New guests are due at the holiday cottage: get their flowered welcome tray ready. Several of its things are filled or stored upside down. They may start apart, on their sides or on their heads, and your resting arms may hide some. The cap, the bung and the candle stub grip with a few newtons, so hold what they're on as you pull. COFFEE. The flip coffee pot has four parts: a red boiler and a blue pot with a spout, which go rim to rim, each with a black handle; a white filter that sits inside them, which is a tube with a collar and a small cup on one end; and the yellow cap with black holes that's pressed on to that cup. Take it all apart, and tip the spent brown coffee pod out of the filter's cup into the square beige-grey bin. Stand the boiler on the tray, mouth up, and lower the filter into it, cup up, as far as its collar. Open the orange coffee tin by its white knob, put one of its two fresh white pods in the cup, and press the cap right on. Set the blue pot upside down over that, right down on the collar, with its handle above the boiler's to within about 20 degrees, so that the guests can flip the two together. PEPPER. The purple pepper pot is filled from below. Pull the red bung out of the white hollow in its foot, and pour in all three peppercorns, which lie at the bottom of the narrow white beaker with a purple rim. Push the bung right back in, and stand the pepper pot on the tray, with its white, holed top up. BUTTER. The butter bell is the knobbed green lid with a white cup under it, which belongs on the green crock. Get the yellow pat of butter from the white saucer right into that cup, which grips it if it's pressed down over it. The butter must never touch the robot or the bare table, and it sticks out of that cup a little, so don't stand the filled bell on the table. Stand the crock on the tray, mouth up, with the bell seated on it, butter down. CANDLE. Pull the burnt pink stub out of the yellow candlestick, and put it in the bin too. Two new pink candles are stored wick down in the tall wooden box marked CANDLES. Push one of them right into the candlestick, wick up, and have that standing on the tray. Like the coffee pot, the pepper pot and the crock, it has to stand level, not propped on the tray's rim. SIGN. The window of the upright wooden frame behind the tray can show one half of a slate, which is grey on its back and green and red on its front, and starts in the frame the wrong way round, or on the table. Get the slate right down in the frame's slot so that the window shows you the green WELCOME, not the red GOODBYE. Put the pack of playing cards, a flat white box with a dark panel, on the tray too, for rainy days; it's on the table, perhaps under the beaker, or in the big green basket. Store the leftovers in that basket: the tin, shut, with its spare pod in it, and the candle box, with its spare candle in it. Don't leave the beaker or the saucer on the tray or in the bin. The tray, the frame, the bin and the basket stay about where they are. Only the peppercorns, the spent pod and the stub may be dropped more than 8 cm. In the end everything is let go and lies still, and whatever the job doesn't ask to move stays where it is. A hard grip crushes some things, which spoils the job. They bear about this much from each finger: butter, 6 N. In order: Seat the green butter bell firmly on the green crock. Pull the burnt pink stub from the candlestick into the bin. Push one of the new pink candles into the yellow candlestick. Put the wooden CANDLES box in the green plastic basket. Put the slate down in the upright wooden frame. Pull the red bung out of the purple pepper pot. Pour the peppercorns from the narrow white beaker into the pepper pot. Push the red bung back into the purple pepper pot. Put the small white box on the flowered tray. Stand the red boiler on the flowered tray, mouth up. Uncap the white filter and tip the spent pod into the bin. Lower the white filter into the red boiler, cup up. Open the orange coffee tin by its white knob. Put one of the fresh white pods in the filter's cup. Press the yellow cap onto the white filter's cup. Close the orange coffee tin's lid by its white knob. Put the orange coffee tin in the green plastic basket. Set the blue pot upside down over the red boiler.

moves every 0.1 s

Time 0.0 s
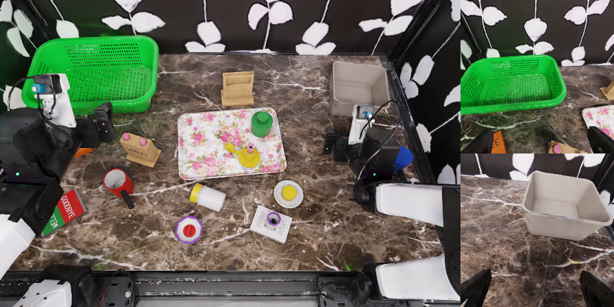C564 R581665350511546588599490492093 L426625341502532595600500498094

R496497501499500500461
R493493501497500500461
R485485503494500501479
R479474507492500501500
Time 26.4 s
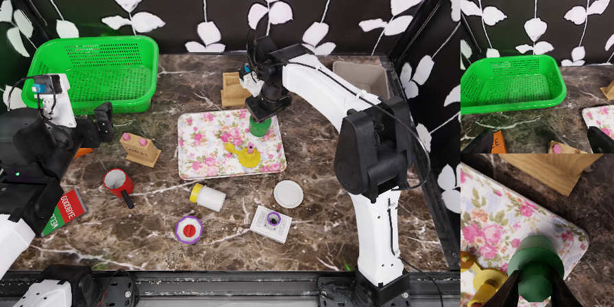C564 R523671363490598515585501553030 L426625341502532595600500498094

hold
R499500500500499500518 L504503500498499498460
R499499500500499500518 L508506501495497497460
R499499500500499500513 L516512502491494494461
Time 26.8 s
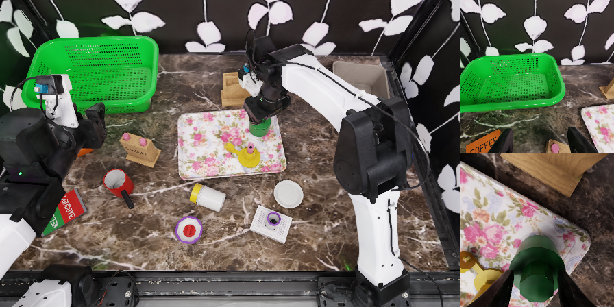C564 R523671362490598515585500553046 L428627341502535594600499499050

L521515503487491491481
R502494500 L523516503484488489490
R504489499500501500500 L521518502482485487500
R506478498 L521521501480483487500
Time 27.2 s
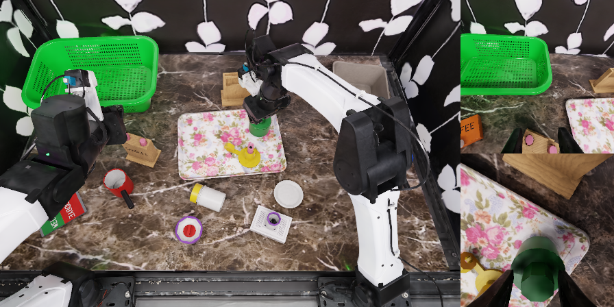C564 R523670363490598516585500553046 L438632342501549587599489505036

R509468496 L521525499479482487500
R513461490 L522526498478481487500
R515458482 L522527497478481487500
R513460471503500502500 L522526497478482487500
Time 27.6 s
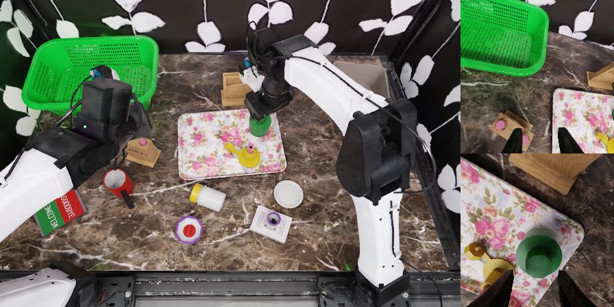C564 R524664360490598515585501553046 L448639344498566575595479521036

R511463465506499504500 L522526495478482487500
R506476462511499507493 L523526494478483488500
R499484469516499511493 L525527493478484488500
R489492473521498514500 L527528492477485487500
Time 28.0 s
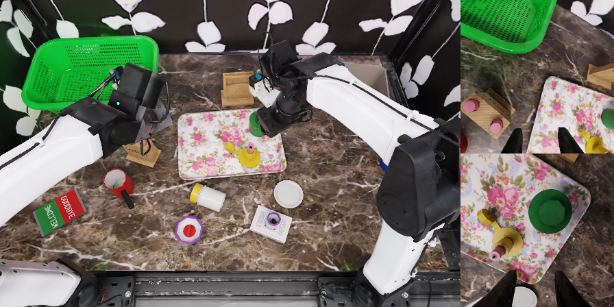C564 R528660345487597520584501554040 L457645345497580560588473539036

R482493480524498516500 L528528492476485487500
R480494485527499518500 L529527491476485487500
R481494488528499519500 L531527490476486487500
R480497494528500519500 L531528488475486488500
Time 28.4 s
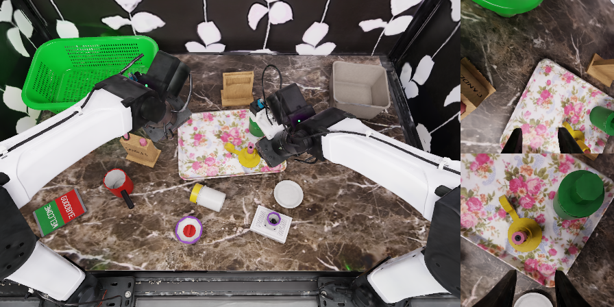C564 R525665333475590535582501557040 L468652346503590544578471556036

R478498500528500519500 L531528488474486488500
R477497510526500518500 L531527488474486488500
R479495516523501516500 L530527487474487488500
R484485520519502513500 L531526485474487488500
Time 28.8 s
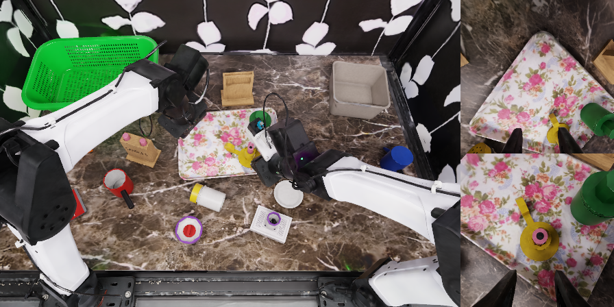C564 R520671331463579549580501560040 L478659348511596526566473570036

R489482519514502510500 L532526485473487488500
R495485514510502506500 L531526486473487488500
R499491508506502503500 L529525486473487488500
R501495505504502502500 L519519484478490492500
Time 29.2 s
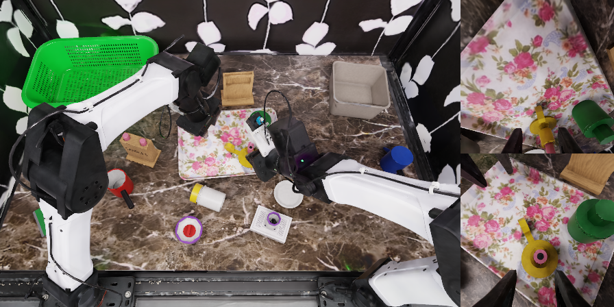C564 R517667334459573555580501560040 L489666349523597509554479581036

R502496503503502501500 L516516484480491493500
R502497502502502501500 L514513485482493494500
R502497502 L514513488483493495500
R501497501 L511514488484494496500
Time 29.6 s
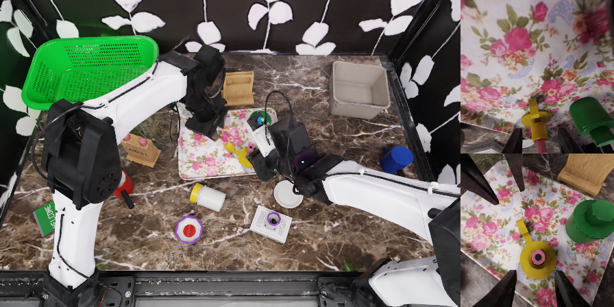C564 R518667335459572556581500558040 L495668348531595500548484587036

R501497501 L506513487486495498500
R501497500 L504511487487496499500
R501497500 L505510488488496499500
R501497500 L505510489488496499500
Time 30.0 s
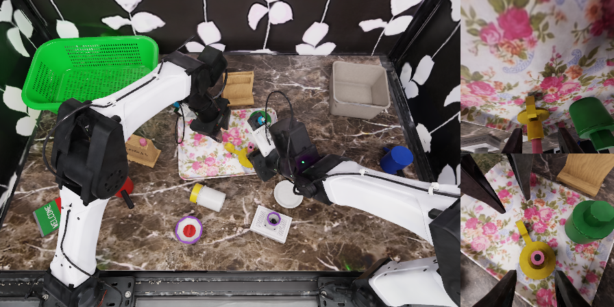C564 R518667335459571557581500558040 L497670348534594496544488589036

R500498500 L505512488487496499500
L504512488487497500500
L502510488489498500500
L499509487490498501500
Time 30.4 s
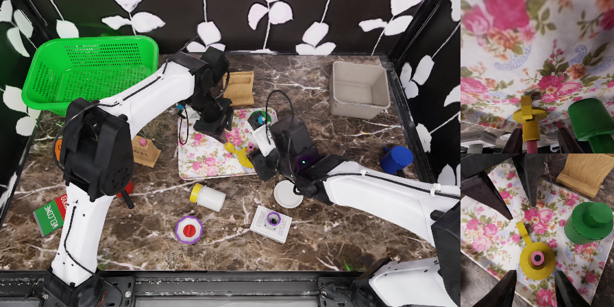C564 R518666335459571557581500558040 L500671348537593493542490590036

L497507487491498502500
L497507487492499502500
L496507487492499503500
L496507488492499503500
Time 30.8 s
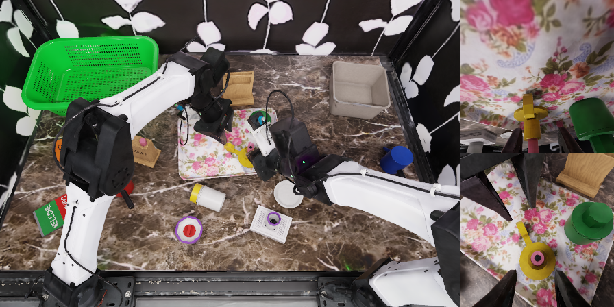C564 R518666335459571557581500558040 L500671347537592491541492591036

L496507490493499503500
L497506493495500502500
L498502495
hold
